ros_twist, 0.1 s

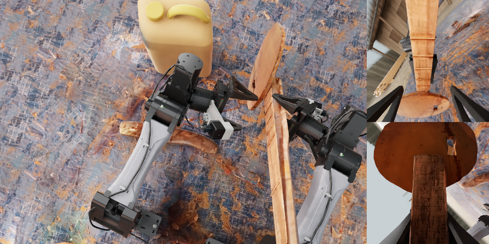R 444 -75 295, 31 89 -34, -67 -5 -74, 51. L 389 -8 336, 14 -97 -18, -71 3 -70, 92. Camera 212 78 1137, 12 5 -99, 38 -92 0

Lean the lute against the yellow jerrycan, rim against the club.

right_twist: {linear: {x: 0.000, y: 0.004, z: -0.001}, angular: {x: 0.00, y: 0.02, z: 0.02}}
right_gripper: {position: 0.010}
left_twist: {linear: {x: -0.005, y: -0.002, z: 0.002}, angular: {x: 0.03, y: -0.01, z: 0.00}}
left_gripper: {position: 0.092}
